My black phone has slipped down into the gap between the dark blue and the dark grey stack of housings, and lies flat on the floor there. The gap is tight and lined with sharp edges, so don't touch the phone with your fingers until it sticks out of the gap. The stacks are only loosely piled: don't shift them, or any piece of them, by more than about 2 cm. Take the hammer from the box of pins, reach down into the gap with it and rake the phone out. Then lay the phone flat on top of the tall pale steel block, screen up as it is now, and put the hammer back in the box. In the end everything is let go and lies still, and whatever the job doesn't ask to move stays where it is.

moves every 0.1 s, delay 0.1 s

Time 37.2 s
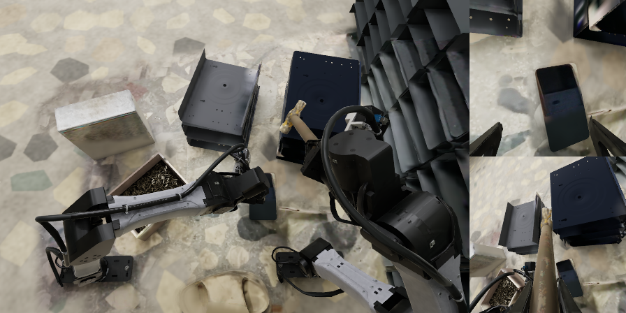C566 R542621311491562578589540478024 L513699314531585543595476478091

R499507500 L508516501
R499506500 L508512501
R499506500 L507510502
R499506500 L507509502
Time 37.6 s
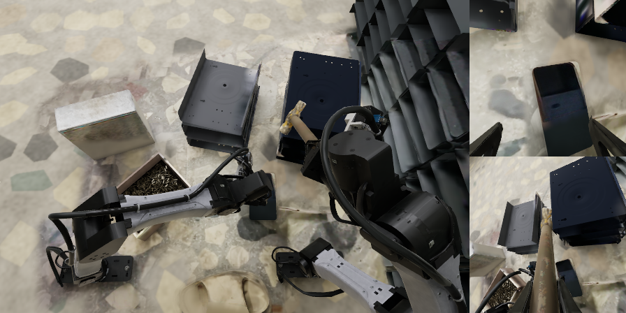C566 R542622311491562578589540478024 L514703314530585542595477478091

R499506500 L507509502
R499506500 L507509502
R499505500 L506508502
R499506500 L505505502
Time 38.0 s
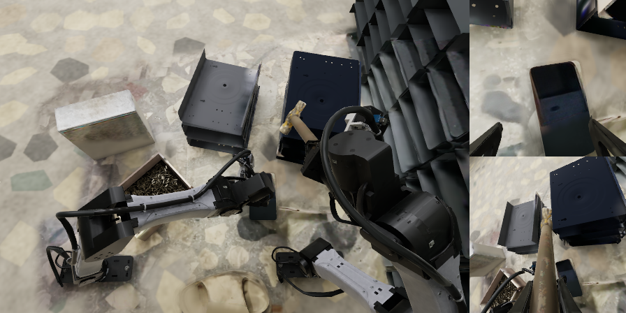C566 R542622311491562578589540478024 L515706314530585542595477478091

R499505501 L504502502
R499506500 L504501502
R499506500 L504501502
R499506501 L504501502
R499505501 L504501502
R499506500 L503501502
R499506500 L503502501
R499506500 L503502501
R499506500 L503502501
R499506500 L503502502
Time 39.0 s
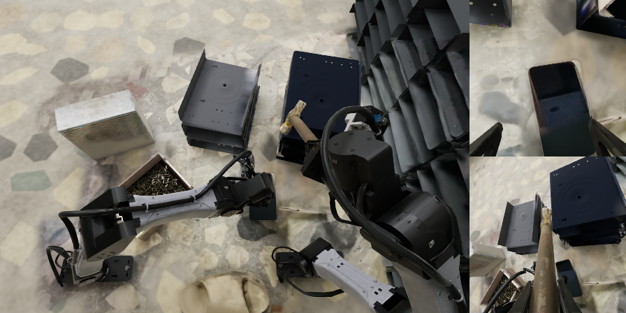C566 R542622311491562578589540478024 L516706314530585543595477478091

R499504500 L503502502
R499502500 L502502502
L502501502
L502501501
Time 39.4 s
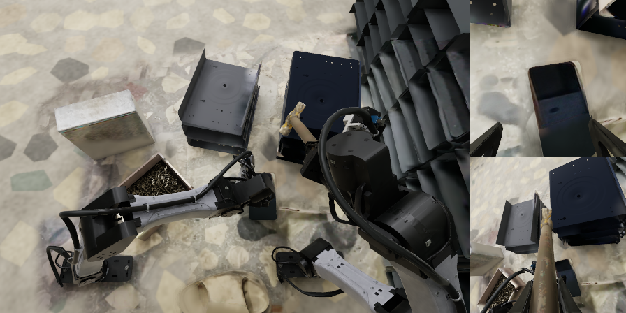C566 R542623311491562578589539478024 L516706314530585543595477479091

L502501501
hold
hold
hold
hold
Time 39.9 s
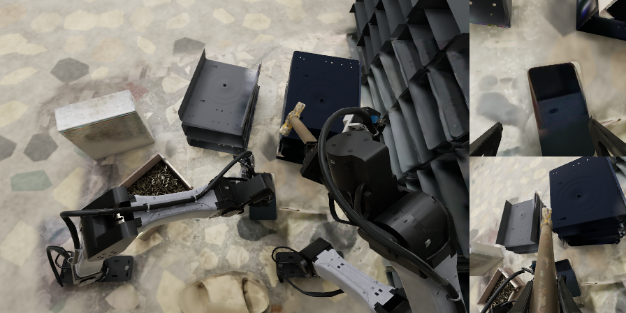C566 R542623311491562578590539479024 L516707314531585543595476479091

hold
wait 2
L504500499500497500500
L508501497500494500500
L510503494500492501500
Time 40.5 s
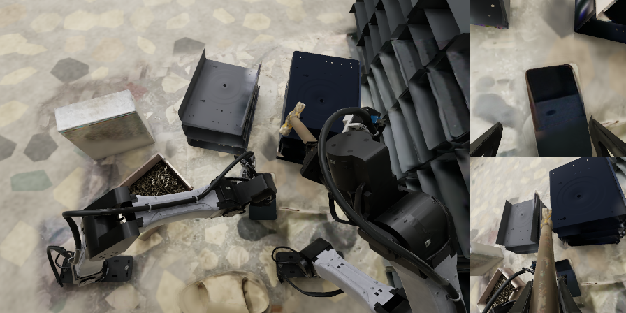C566 R542623311491562578590539479024 L519706314531584544595475481091

L508504493499491501500
L506504495500491501500
L504503498500491500500
L503502499500492500500
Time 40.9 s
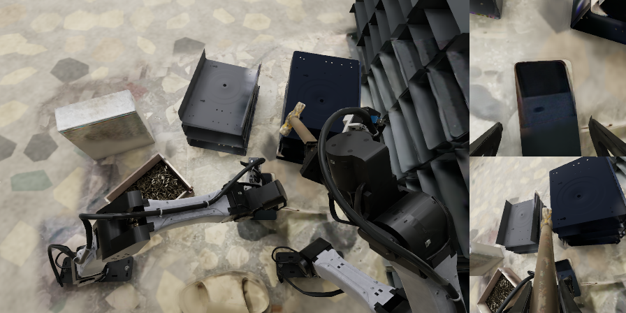C566 R542623311491562578590539479024 L523707312527584546596476489091

L502502498500493501500
L502502498500493501500
L503503497500494501500
L501503498500495501500
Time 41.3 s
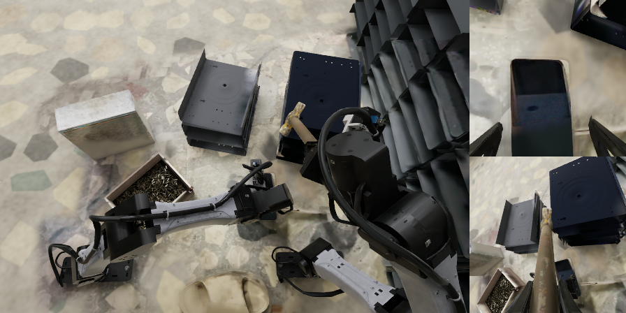C566 R542623311491562578590539479024 L525708311524584548597475495091

L498502499500497501500
L496502501
L496502501
L496501501
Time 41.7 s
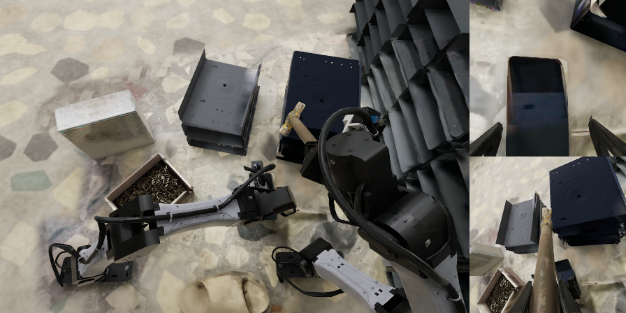C566 R542623311491562578590539479024 L525708311523584549597475497091

L496502501
L496502501
L496502500
L496502500
L496502500
L496502500
L496502500
L496502500
L497501501
L498501501
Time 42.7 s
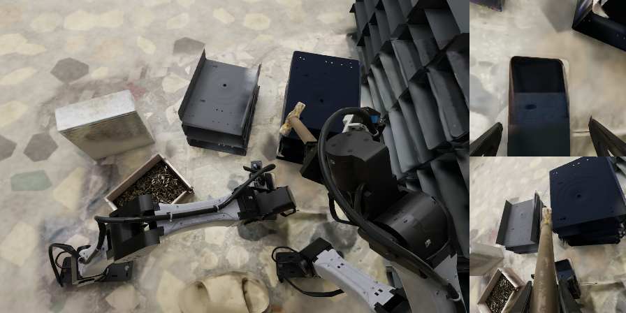C566 R542623311491562578590539479024 L525708311523584549597476497091

L498501501
L498501501
L498501501
L498501501
L498501501
L498501501
L498501501
L498501501
L498501500
hold
L498504501
L498507501
L498508501
L497511501
L497514500
L495514500
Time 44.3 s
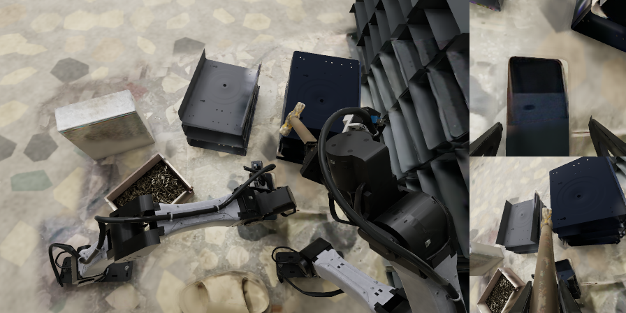C566 R542623311491562578590539479024 L526708311524584549597474497091

L493518500
L493519499499500503500
L493519499499500503500
L492519499499500503500
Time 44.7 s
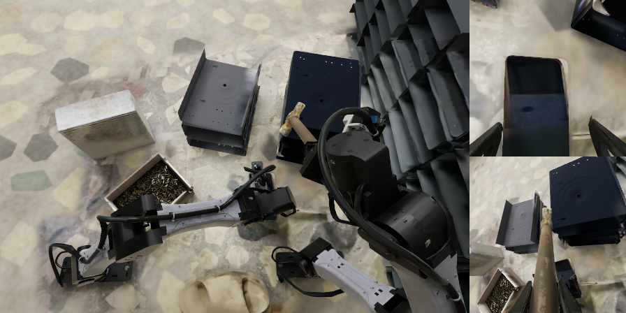C566 R542623311491562578590539479024 L526710311524584549597475497091

L493519499
L493518499
L492519499
L492519499
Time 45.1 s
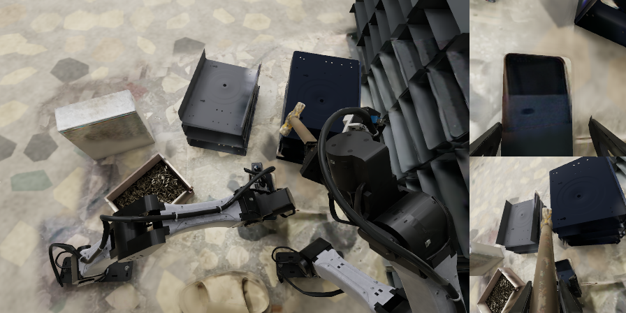C566 R542623311491562578590539479024 L526712311524584550597474497091

L492520498499500503500
L500500500500500500500
L500500500
hold
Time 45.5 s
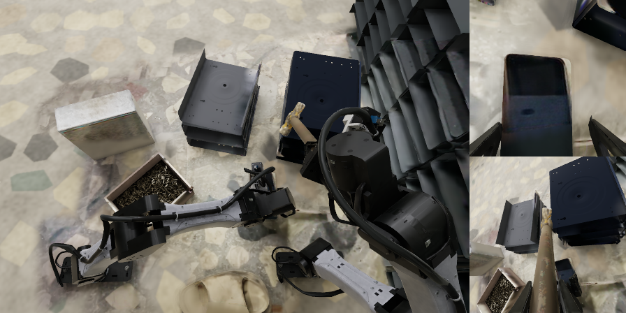C566 R542623311491562578590539479024 L526712312524583550596474497091

hold
hold
L502497500
L502494500
L502492500
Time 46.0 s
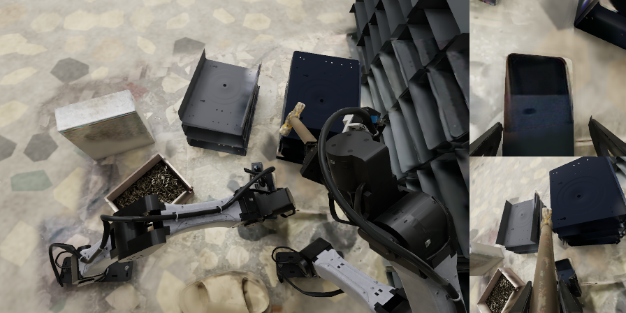C566 R542623311491562578590539479024 L526712312523583550597475497091

L500494500
L498496500498501501500
L497499500
L499502500
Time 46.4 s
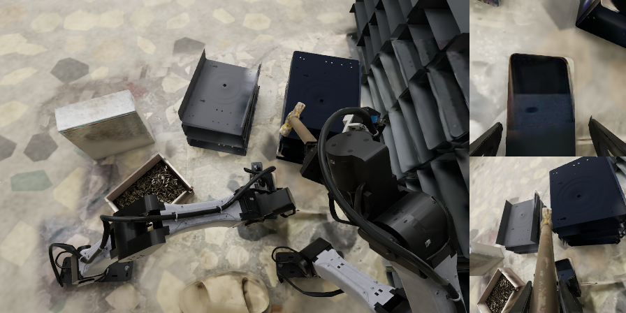C566 R542623311491562578590539479024 L525712311522584550597477497091

L501503500
L501506500
L499509500
L498512499
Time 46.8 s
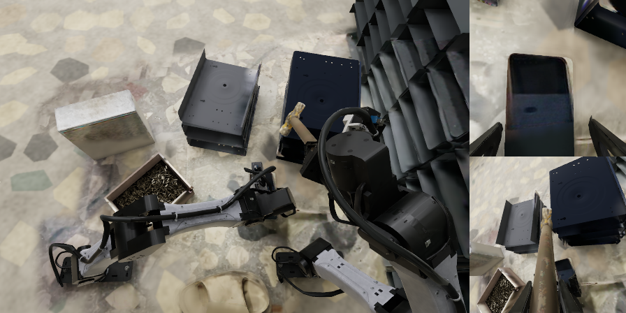C566 R542623311491562578590539479024 L527711312524583550597474497091

L496516498
L494519498498501503500
L493520497498501503500
L493521497498501503500
